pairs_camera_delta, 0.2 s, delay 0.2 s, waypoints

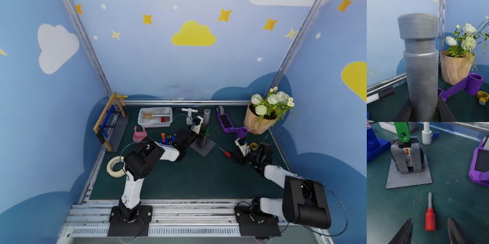R 293 168 886, -56 -20 81, 77 -48 41, 43. L 123 6 859, 68 -63 38, 73 52 -45, 31. Camera 870, 0 -65 -76

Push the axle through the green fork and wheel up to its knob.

R: position x=+0 y=-1 z=+0 rotation rx=-0.2 ry=+0.2 rz=+0.2 grip=-1 | L: position x=-1 y=+17 z=+16 rotation rx=-0.6 ry=-0.7 rz=+0.8 grip=-10
